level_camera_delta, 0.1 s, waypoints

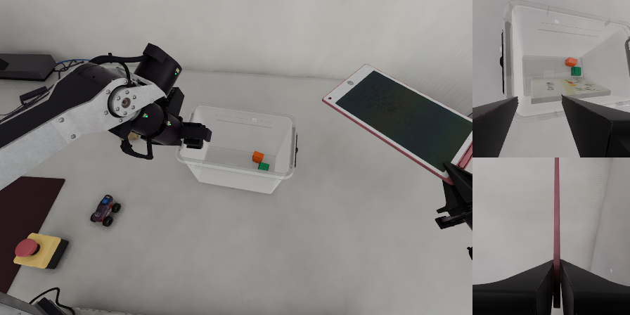R 386 358 191, -22 0 98, -1 100 0, 6. L -107 420 289, 27 92 30, 95 -20 -24, 53. Camera 635, 0 86 51, 100 0 0

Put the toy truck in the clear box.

R500501500501500499494 L469499487500497494501
